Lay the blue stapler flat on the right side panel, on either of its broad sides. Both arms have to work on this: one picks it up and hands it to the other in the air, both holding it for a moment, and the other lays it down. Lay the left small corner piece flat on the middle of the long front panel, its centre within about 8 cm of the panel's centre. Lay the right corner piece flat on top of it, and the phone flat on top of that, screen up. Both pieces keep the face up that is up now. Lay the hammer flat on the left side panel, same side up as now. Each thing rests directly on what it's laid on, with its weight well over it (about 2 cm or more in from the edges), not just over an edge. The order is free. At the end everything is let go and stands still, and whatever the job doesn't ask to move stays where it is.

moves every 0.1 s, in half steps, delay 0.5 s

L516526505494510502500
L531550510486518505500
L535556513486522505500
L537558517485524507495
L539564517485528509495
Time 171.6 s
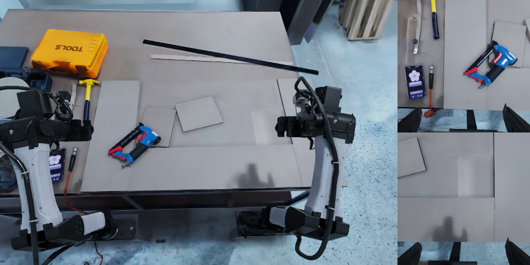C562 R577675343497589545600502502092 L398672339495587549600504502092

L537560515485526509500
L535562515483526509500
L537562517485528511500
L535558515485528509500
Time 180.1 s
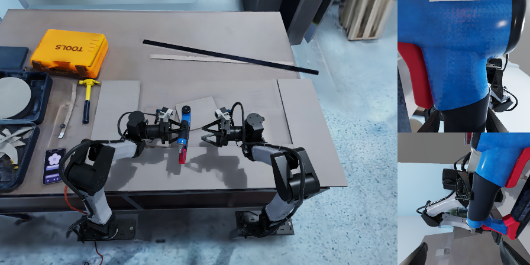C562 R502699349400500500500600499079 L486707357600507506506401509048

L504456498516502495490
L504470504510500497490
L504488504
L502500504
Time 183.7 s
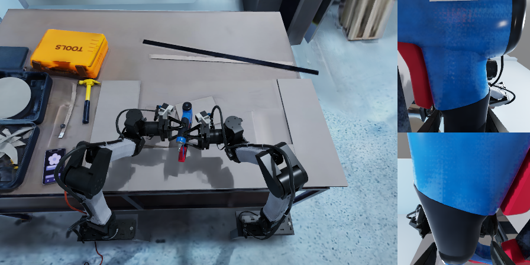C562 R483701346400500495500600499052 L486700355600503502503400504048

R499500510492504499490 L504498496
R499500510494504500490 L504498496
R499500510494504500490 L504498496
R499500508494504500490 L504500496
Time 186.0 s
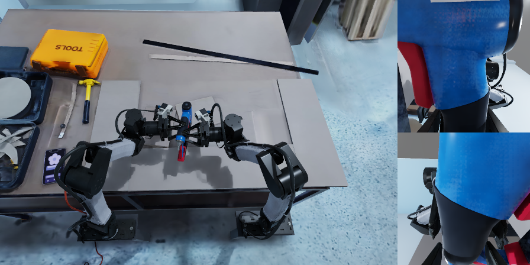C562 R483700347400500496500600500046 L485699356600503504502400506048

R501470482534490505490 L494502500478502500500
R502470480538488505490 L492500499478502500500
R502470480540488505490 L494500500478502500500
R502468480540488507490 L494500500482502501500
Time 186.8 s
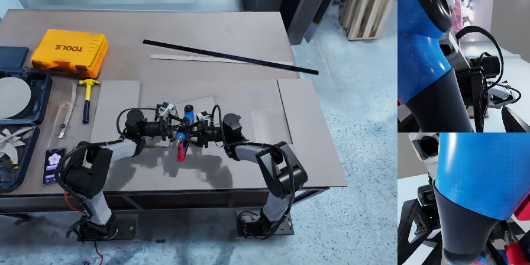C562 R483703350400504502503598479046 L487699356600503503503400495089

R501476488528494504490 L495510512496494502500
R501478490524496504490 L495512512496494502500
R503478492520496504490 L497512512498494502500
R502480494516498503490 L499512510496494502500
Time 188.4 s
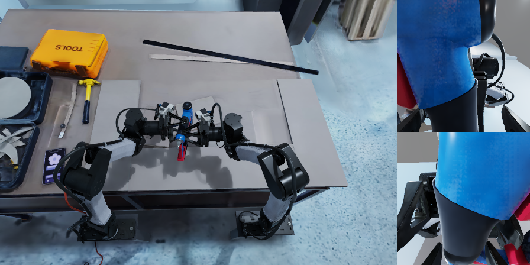C562 R483699348400501497501600496046 L487697355600502502502400501089

L500508500
L500506500
L500506500
L500504500
L500504500
L500504500
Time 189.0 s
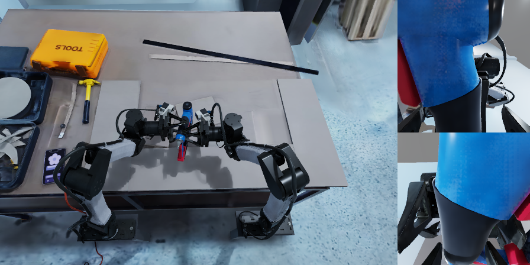C562 R483699348400501497501600496046 L486698355600502502502400502089

L500504500
L500504500
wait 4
R514502501 L466500499
R528502500 L432500499
R544504499 L404496502
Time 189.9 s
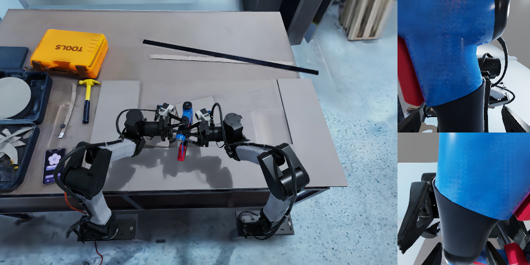C562 R483699348400501498501600496046 L486698355600502502502400502089

R558504499 L400484500506506498500
R586512499497498484490 L401482512515504511500
R607518496499496468490 L400486526520500528500
R627514494513492461490 L400462550559498535493
R628488502545482467490 L395442580595502540493
R627464512566472471490 L384460597593498547492
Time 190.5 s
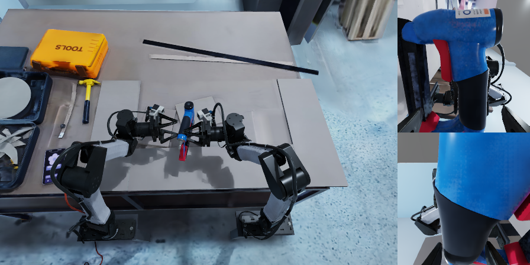C562 R486699348400501498501600496046 L475702358600503506503400507089

R637464513563468469490 L373492610586496555495
R650488512549468466490 L375516611576496560494
R651518518537472463490 L388520600560496559500
R643538521529476462490 L390516596546492558494
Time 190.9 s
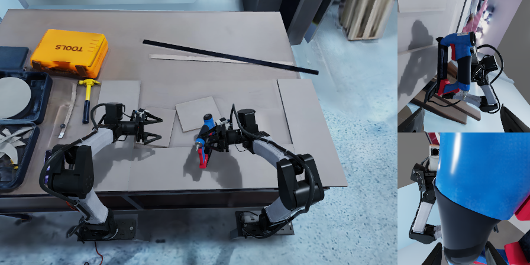C562 R505711347404529500527590466046 L459707361598519507516406530084

R629538518517480463490 L388516594536488555500
R624532508505486464490 L384518593528486554495
R624534506497492466490 L382518591522484554500
R626538502491496465490 L382518591522482554494
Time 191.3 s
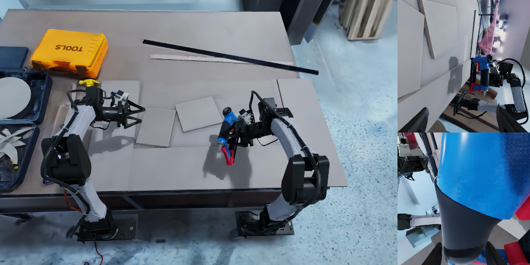C562 R528706347415553498553584485046 L438706377590539520539408505075

R628540500487498463490 L380518591520482552495
R629542496485500463490 L380516591520480552494
R629544492483502461490 L379516591518480552500
R629546488483502461490 L379514589518480552494
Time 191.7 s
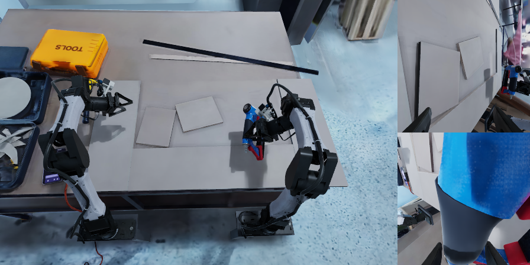C562 R552710351436576500576564501046 L421710391574558534563423494069

R633548490483504459490 L377512589518480552500
R633552494485504457490 L375512586522478554494
R633556490483506457490 L375512586526476554500
R624564486482506469490 L375510586532474555495
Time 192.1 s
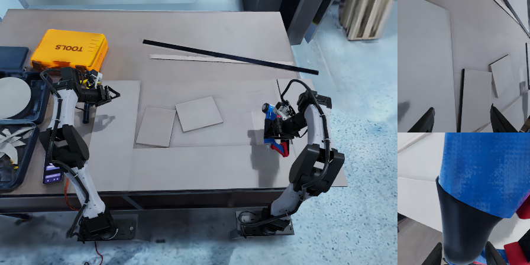C562 R573713353457590503590543504046 L405715404556570544579439494062

R616574481479506480490 L373508584536474555500
R606590476478506494490 L382514573530474553495
R598596478480506502490 L389532559522474548500
R578590482484504505490 L415560537510480531500
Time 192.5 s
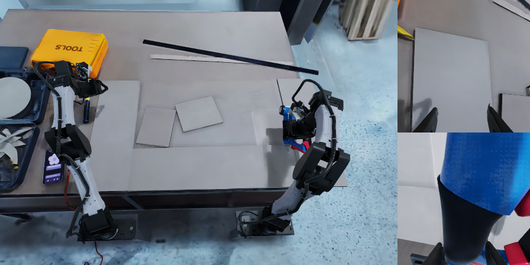C562 R594718354483598504598517505046 L386719418532577556593462498055

R559580487487504507490 L436574519501488516500
R531568486489504509460 L461538509501494508500
R500582476483504517478 L477500508506496506500
R477608456472506524500 L489470509508498505500
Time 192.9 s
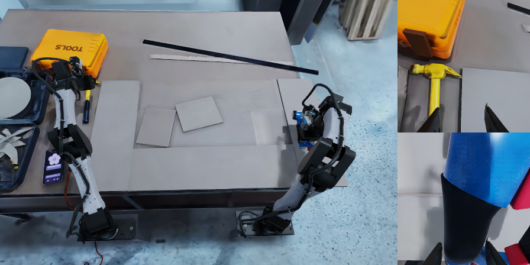C562 R614726355500600503600500504046 L368722434503568574599490505049

R472620452470510526500 L495464510508498505500
R500500500500500500500 L500500500500500500500
R500500500500500500500 L500500500
R497506492
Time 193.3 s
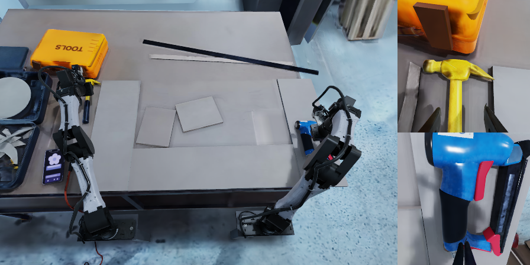C562 R629730359508599509599491505000 L357738437490568573599501512047

R490532477487506511500 L500498502
R483562467478508518500 L500492504
R481572466476508518500 L500492504
R481572466476510520500 L500492504
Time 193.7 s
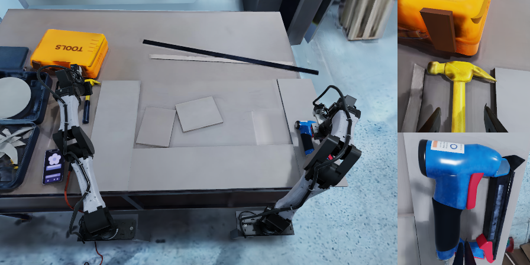C562 R632728362513598516599486507000 L356737437489568573599502512047

R475582462470514526519 L500492504
R469590461465518531519 L500492504
R474590472466518529531 L500492504
R476580478468520530519 L500494504
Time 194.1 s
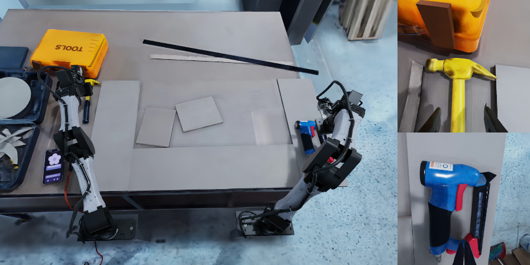C562 R634721365518596523598480508000 L356738437490569572599502512047

R477572480470520528527
R477568484474518524519 L502506498
R477564484476516522509 L502508498
R477556486480512519500 L502506498
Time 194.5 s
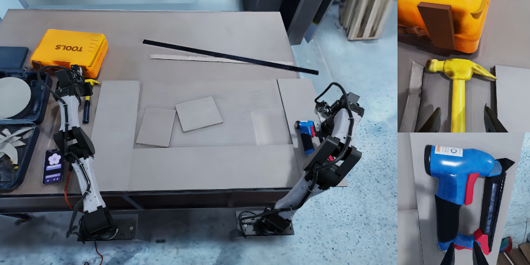C562 R631726361511599513599489506023 L356737437490568572599502512047

R477554486480512519520 L502506498
R475554484480512521519 L502506498
R473558484478512522509 L502506498
R471562484478512524500 L502506498
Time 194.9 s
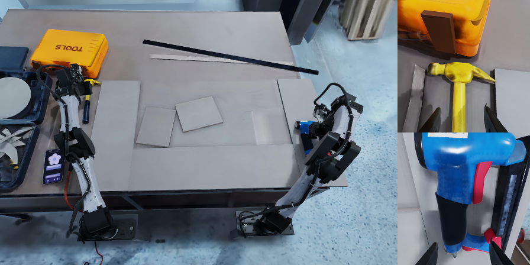C562 R630731359503600502600497500055 L356736437489567573599502512047

R473556486480510521500 L502506498
R477550488485508517500
R479544488487506515500
R479542488487506515500 L500496500
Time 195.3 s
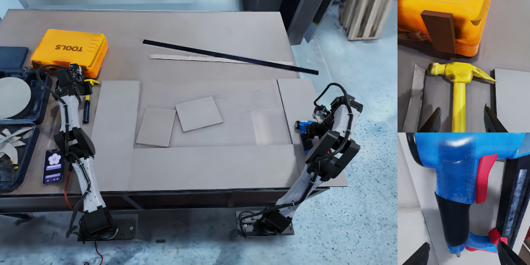C562 R629733359499600497600501496074 L356736437489567573599502512047

R479542488487506515500 L500494500
R479544488487506515500 L500492502
R481540490489504511500 L500488502
R487524493493502508500 L498486504
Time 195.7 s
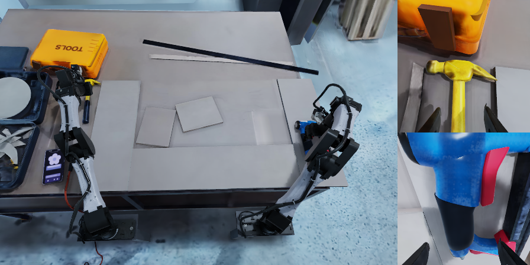C562 R628735358496600494600504494075 L356737437490568573599502512047

R490508495 L500488502
R492506493 L500486502
R496506496 L500488502
R496506496 L500488502
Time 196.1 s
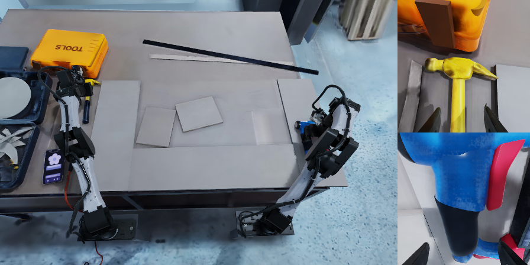C562 R627737358492599491599507492075 L356739437490569572599502512047

R496506496 L500488502
R496506496 L500488502
R498504496 L500488502
L500488502
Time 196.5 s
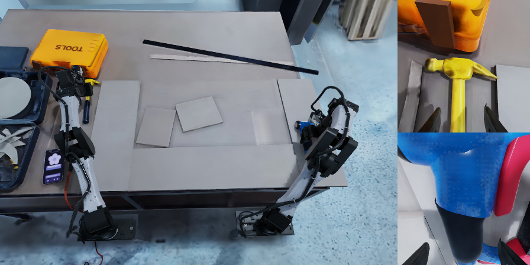C562 R626740357490599489599510491075 L356739437490569572599502512047

L500488502
L498488502
R505510508504498494500 L498482498
R513518519511496487500 L498478494
R516520523515494483500 L497478488
R516508521515492483500 L495468486
R515496513511494485500 L495472488
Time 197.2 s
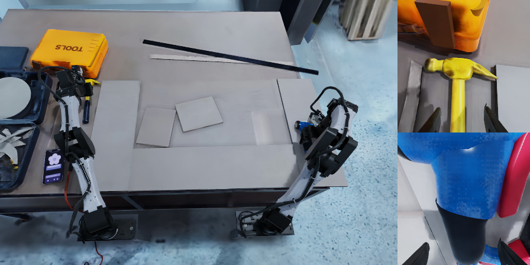C562 R626740357489599489599510491075 L356738437490569572599502512047

R515500513509494489500 L495482492
R513500509507496491500 L494494494
R513498509507496492500 L496502494
R513498509505496492460 L496502494
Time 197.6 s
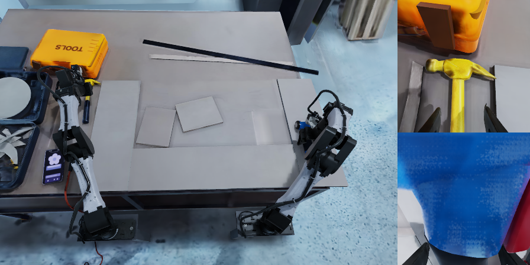C562 R626746359492599492599507492075 L356737436490568572599502512047

R513498509504496494460 L496504494
R508496505504496496460 L496502494
R508496505504496498460 L496496496
R506496502502496498460 L498492498
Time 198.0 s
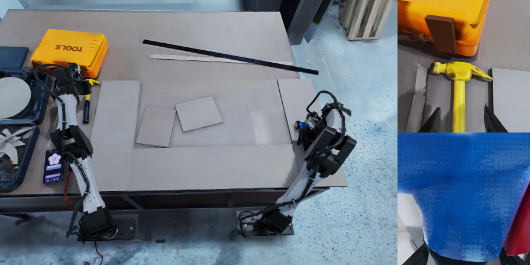C562 R626747359495600494600504493075 L356733436490567573599502512047

R506496504502496498460 L500492500
R506466502 L502496502
R506436502
R508436507
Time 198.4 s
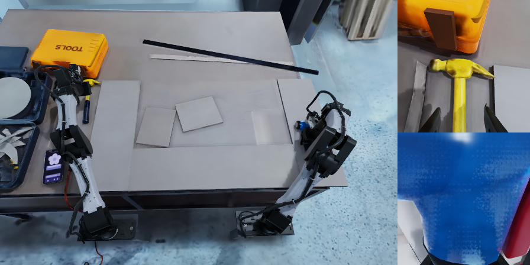C562 R627747360497600495600503494048 L356735435490568572599501512047

R513410515508500495490
R518386525513502491490
R522390528515504487490
R528384532521502484490
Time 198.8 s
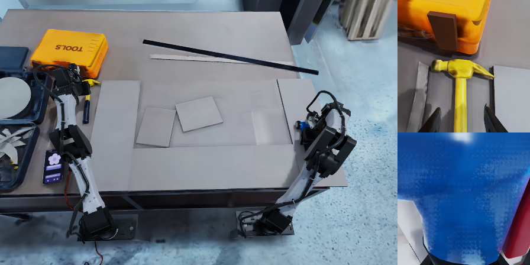C562 R627747360496600494600503495048 L356734435490568573599502513047

R524380524519502485490
R521388512517496487490
R523406508519490485490
R522430502519488485490
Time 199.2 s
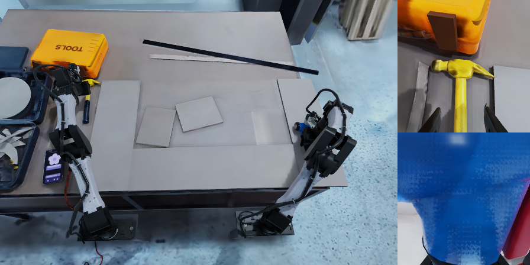C562 R625742357492599488600508497048 L356734435490568573599502513047

R521438494519488485490
R519460493517494487490
R518468499519500485490
R519462510521502484490
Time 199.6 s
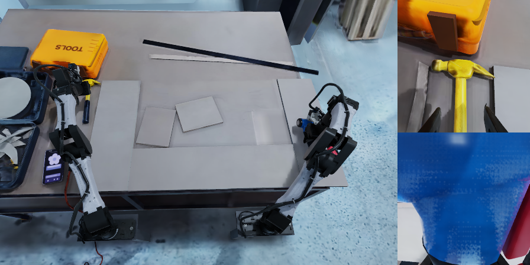C562 R625736358492599488600508499048 L356734435490568573599502513047

R519454512519504483490
R517456509517504485490
R517464509515504487490
R515474509513504489490
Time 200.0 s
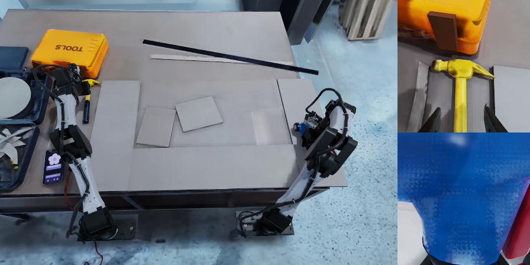C562 R625743355491599487599510508048 L356734435490568573599502512047

R515482509511504491490
R515482509509504493490
R513488507508506495490
R513494507508506495490
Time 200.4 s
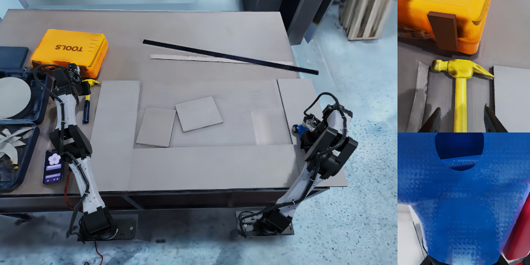C562 R625746355494599491599507509048 L356734435490568573599502512047

R513498507508506495490
R513500507506506496490
R511498507504506496490
R511498507504506496490
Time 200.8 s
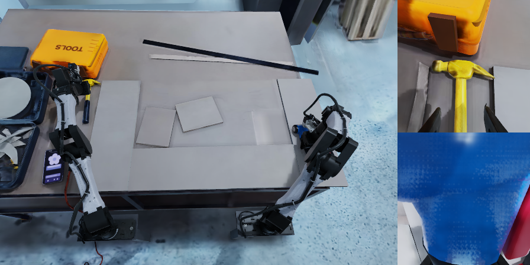C562 R626747356496600493599505509048 L356733435490568573599502512047

R513498507504506496531
R514498505504506496531
R512498505504506496524
R503500490498506502500
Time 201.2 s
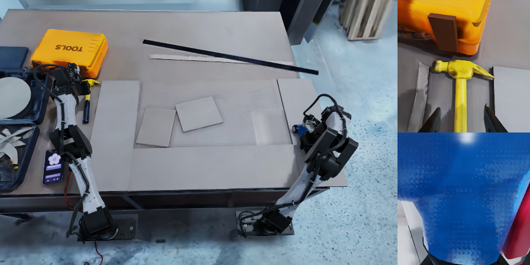C562 R626747356497600494600504509048 L356733435490568573599502512047

R501500490
R500498494
R498504496
R498508498
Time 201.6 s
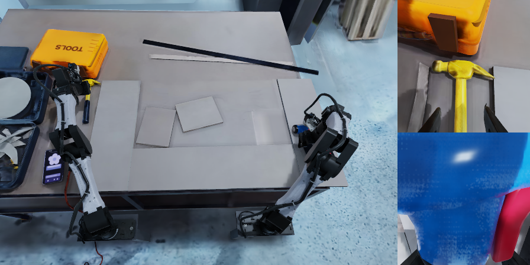C562 R627747358499600498600501509077 L356733435490568573599502512047

R498514498
R496518496
R496518496
R496518496
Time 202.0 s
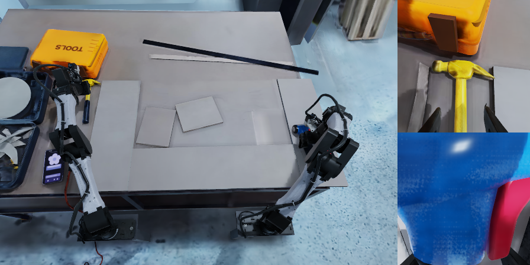C562 R628747357499600498600501508077 L356733435490568573599502512047

R496518496
R496516496
R496516496
R496516496
R496516496
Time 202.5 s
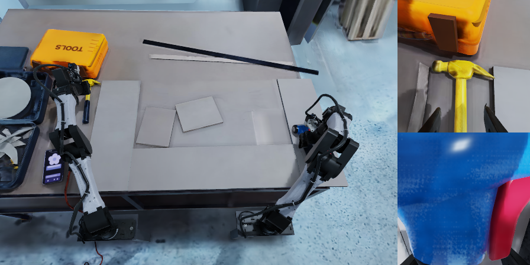C562 R628747357499600498600501507077 L356733435490568573599502512047

R496516496
R496518496
R496518496
R496518496
R496516496
R496518496
R506498506 L496524500502498500500
R515480519 L492548499504498498500
R520456526 L497570488
R522436528 L499554484496498496500
R518426524506500494500 L497528492
R515432517506500494500 L499524488
R511440513504500496500 L499512490
R509456513504500496500 L499512490
R509462513506500494500 L499510490
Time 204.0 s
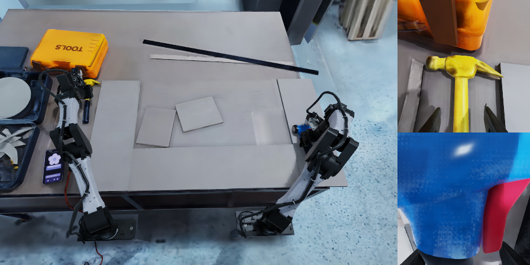C562 R629744358497600495600504507077 L355742436489566575599502512047

R504468504 L499510490
R502464504 L499512490
R504458504504498494500 L499516488496498496500
R505454508506498494500 L499514490496498496500
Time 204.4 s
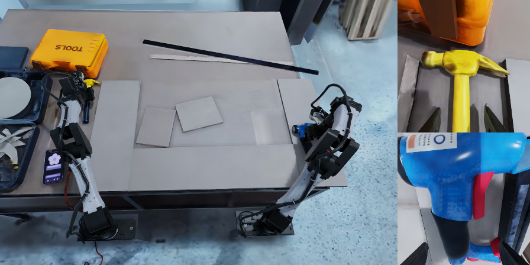C562 R629735359496600495600504507077 L355745436489565575599503512047

R507452509509500493500 L499516490496498496500
R507452509509500493500 L499518488496498496500
R506454506509500493500 L499520488496498496500
R507454511509498493500 L499522488494498494500
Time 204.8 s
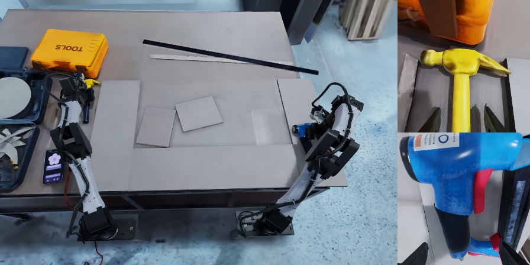C562 R629733358496600494600505507077 L355746436489565575599503512047

R507456511511498493500 L499518488494498494500
R509458513511500491500 L499516488496498496500
R507462511511500493500 L501516490496498494500
R507462511509500493500 L501518488494498494500
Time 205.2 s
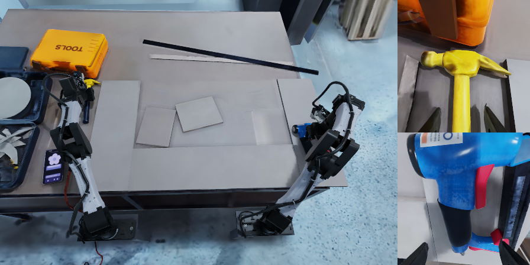C562 R628731358495600493600505507077 L355746437488564576599503513047

R507462509509500493500 L501512490496498496500
R507464509509500493500 L501512492
R504472504506500494500 L502506494
R502484504
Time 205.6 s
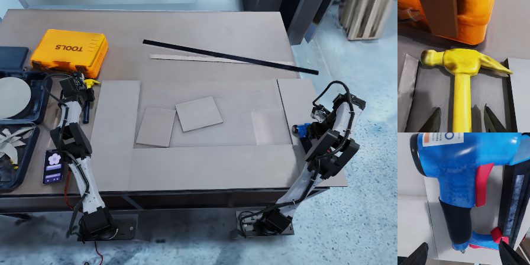C562 R628731358495600493600505507077 L355747436488564576599503513047

R500496502
hold
hold
hold
